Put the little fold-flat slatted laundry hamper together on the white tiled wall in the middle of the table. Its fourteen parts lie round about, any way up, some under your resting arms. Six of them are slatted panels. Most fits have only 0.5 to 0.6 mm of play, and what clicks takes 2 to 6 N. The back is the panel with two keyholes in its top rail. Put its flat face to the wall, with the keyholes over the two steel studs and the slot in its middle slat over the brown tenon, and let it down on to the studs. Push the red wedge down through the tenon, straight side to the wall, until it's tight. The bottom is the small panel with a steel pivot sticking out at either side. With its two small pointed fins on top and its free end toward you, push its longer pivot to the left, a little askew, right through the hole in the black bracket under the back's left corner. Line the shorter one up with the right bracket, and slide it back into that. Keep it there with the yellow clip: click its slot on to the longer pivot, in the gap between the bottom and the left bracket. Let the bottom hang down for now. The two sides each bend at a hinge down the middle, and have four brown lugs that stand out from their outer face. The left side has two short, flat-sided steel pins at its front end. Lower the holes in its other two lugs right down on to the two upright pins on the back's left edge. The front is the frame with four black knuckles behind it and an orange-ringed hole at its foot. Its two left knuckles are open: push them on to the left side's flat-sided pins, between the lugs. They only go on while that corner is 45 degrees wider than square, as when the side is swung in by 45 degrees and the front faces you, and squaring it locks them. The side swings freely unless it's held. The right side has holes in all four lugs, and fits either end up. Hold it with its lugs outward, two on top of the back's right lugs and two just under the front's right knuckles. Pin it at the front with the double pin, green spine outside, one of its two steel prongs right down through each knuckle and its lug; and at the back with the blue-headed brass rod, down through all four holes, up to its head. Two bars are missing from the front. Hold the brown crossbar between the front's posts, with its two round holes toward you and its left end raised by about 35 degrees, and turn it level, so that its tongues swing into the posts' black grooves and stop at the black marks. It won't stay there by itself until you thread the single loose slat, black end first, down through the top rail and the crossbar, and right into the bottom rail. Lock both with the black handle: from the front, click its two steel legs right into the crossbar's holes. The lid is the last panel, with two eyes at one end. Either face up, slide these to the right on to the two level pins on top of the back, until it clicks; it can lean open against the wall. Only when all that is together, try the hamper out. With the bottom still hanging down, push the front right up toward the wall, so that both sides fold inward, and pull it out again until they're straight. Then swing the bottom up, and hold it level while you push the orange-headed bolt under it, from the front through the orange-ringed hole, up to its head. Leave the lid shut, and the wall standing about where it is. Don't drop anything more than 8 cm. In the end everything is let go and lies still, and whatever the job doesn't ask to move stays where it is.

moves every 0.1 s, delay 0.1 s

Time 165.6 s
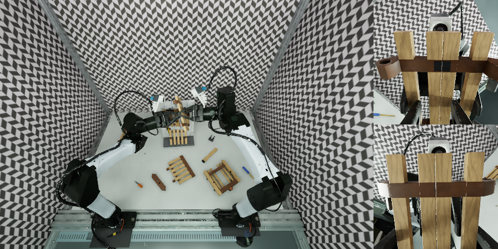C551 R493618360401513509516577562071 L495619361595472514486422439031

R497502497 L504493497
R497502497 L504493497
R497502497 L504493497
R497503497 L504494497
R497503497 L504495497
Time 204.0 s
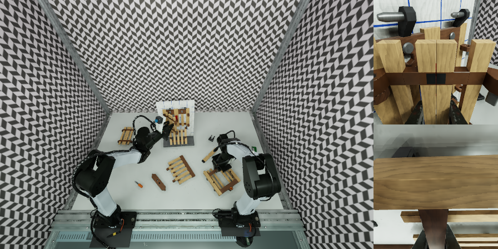C551 R543720339479597488551500414014 L479669392563502577578500437025

hold
R502487494497500500490
R503476487494500499490
R501462496500499499490
R499454506507497500490
R493443531529491497490
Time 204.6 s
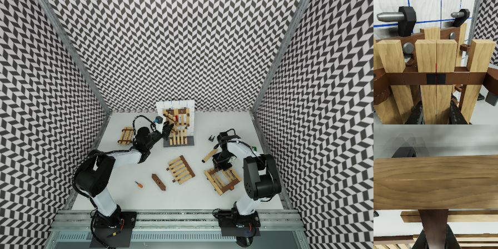C551 R543712340479597487552499415014 L479669392563502577578500437025

R487437552547485493490
R477431565561488494490
R470427578569494497490
R468423576569504505490
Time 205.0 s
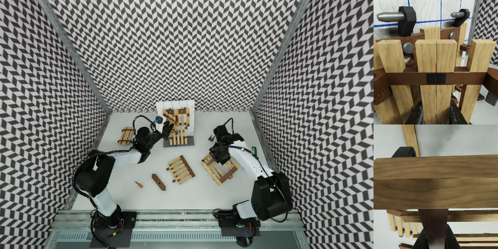C551 R535693353482593531564535432014 L479669392563502577578500437025

R467420569567511513490
R469414556563516523490
R471405546561519531490
R474401532556519540490
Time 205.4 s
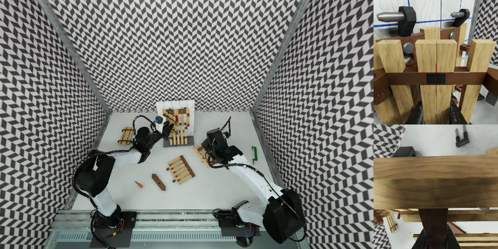C551 R524679365476563574554572456014 L479669392563502577578500437025

R477399521553518546490
R478409508547514549490
R478416498542510549490
R473438497533503541490
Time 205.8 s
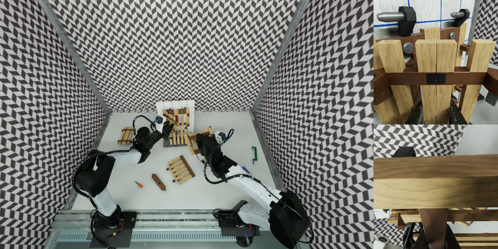C551 R513665368470523593521596483014 L479669392563502577577500437025

R468458499526498532490
R478478509516498519490
R489488516510500510490
R500480513509501508490
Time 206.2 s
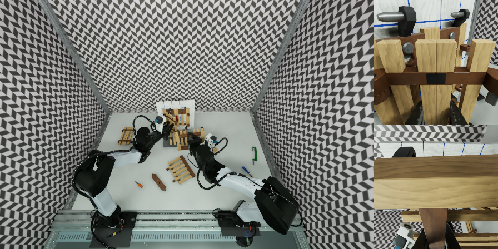C551 R503666369465510593506599492014 L479669392563502577577500437025

R502471508510501508490
R502464504511500509490
R501462503512500510490
R501463503511500509490
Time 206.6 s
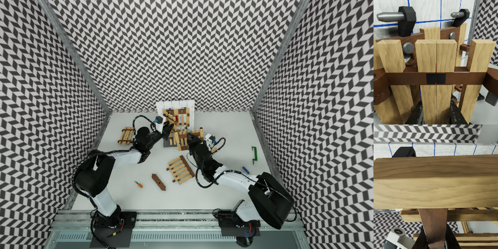C551 R503668371466511593507599491014 L479669392563502577577500437025

R502464503511500509490
R502467502510500508490
R502473500509500507490
R501479499507500505490
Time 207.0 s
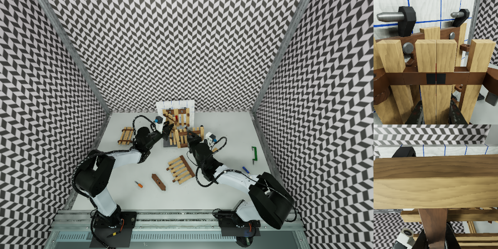C551 R503663372467505594503600496014 L479669392563502577577500437025

R500484499505499504490
R500489499504499502490
R500495499
hold
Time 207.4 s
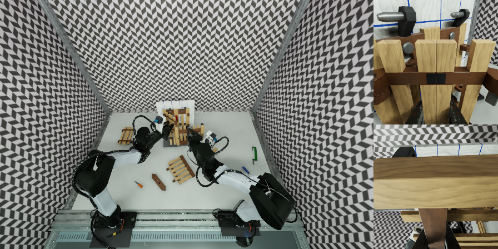C551 R503659372466499594498600501014 L479669392563502577577500437025

hold
R500503500
R500504500
R500503500
R501504500
R501503500
R500503500
R500503500
R500503499
R500503500
R500503500
R500503499
R500503500
R500503500
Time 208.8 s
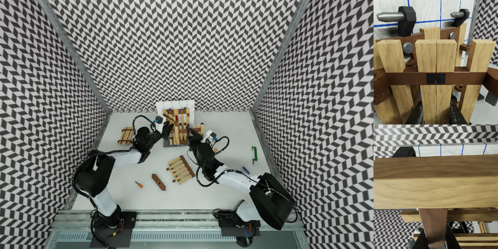C551 R503658372466498594499600501014 L479669392563502577577500437025

R500502500
hold
R499501503
R498501506
R498500509
R497500508
R496499510
R495498511
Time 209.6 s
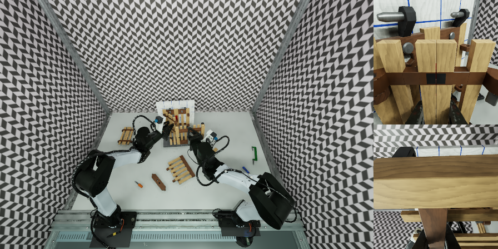C551 R504659373466499594499600501014 L479669392563502577577500437025

R495498513
R496499510
R496500507
R496499505
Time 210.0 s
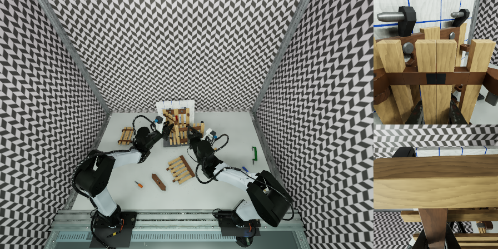C551 R503659375466499594499600501014 L479669392563502577577500437025

R496499505
R497499505
R497499505
R497498504
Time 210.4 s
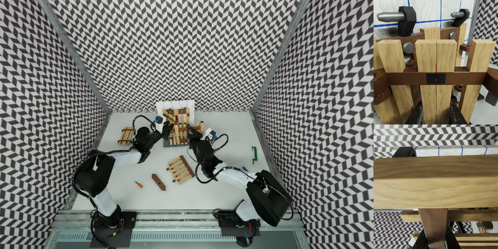C551 R503659375466499594500600500014 L479669392563502577577500437025

R499498502
R499498501
hold
hold
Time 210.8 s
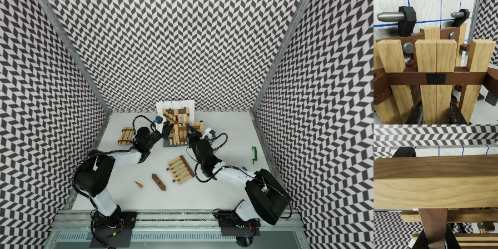C551 R502659376466499594500600500014 L479669392563502577577500437025

hold
R500498500
R500498500
R500497501
R500496502
R500497502
hold
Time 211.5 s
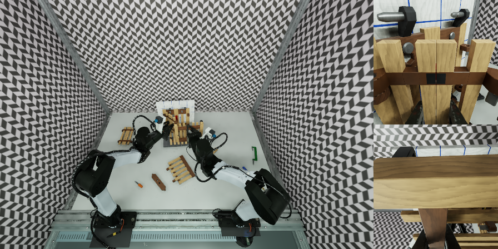C551 R502658376466498594499600501014 L479669392563502577577500437025

hold
R500502500
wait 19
R499502497
R498503495
R498503494
R501503499
R501503502
R501503502
R500502501
hold
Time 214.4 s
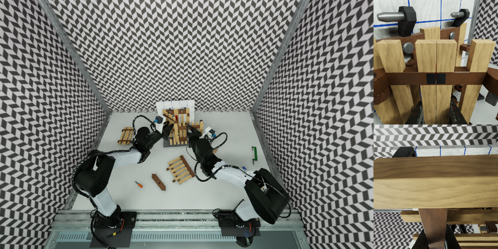C551 R502659377466499594499600501014 L479669392563502577577500437025

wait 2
R500500501
R500500502
R500499504
R500497504
R499495505
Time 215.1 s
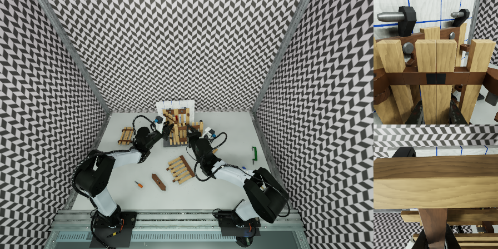C551 R502660377466501594500600499014 L479669392563502577577500437025

R499494505
R499493506
R500491506
R500491506
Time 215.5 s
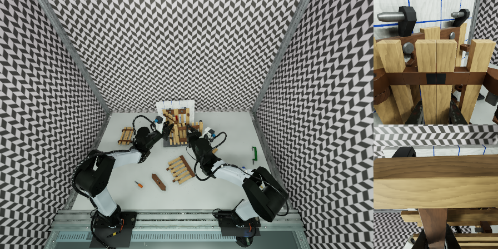C551 R502661378465501594500600499014 L479669392563502577577500437025

R500491506
R500491506502502502490
R500491506502502502490
R500491505502502502490
R499491505
R499491505
R500491505
R500491505
R500491505
R499491505
R500492505
